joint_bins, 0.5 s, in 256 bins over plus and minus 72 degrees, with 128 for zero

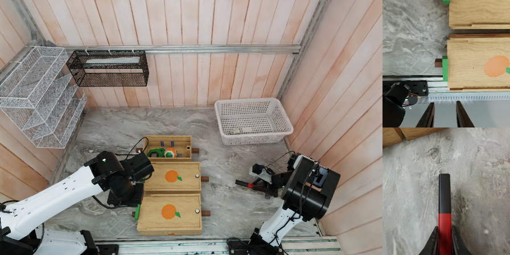R joints -35 102 55 -64 -39 -113, 236 -344 44, 13 67 -73, 95 -30 -11, 17. L joints -54 77 77 -88 0 -53, 126 132 183, 0 -1 -100, -2 -100 1, 25. Camera -119 -62 882, 63 -1 -77, -2 -100 0

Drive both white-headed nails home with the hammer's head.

128 128 128 128 128 128 0 128 128 128 128 128 128 70
